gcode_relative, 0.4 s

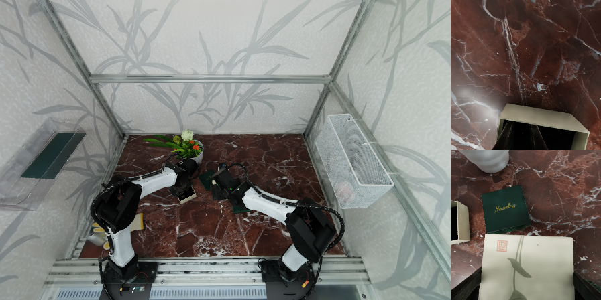R 320 -59 102, 58 21 -79, 28 -96 -4, 87. L 350 161 31, 28 22 -93, 64 -77 1, 17. Camera -115 -59 905, 63 -1 -77, -1 -100 0

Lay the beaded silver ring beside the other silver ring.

T1 G91 G1 X0.0 Y0.0 Z0.0 A0.0 B0.0 C0.0 S84.4
T2 G91 G1 X0.4 Y-0.4 Z0.3 A0.0 B0.0 C0.0 S17.4
